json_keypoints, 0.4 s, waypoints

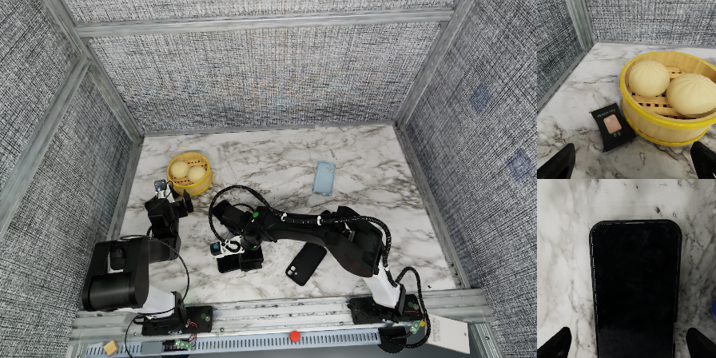R 179 109 37, -6 29 -95, 99 17 -1, 94. L 378 353 99, 91 21 -36, 21 -98 -4, 94. Camera -117 21 921, 55 -1 -83, -5 -100 -3
{"right": {"points": [186.5, 73.4, 151.8, 123.4, 98.8, 37.7, 235.5, 118.2, 36.8]}, "left": {"points": [269.1, 328.4, 142.3, 390.2, 297.5, 96.9, 366.3, 409.3, 101.4]}}

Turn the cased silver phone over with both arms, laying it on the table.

{"right": {"points": [186.5, 75.9, 153.8, 122.5, 103.1, 40.5, 235.0, 123.7, 39.7]}, "left": {"points": [269.2, 328.4, 142.5, 390.4, 297.5, 97.2, 366.5, 409.3, 101.7]}}
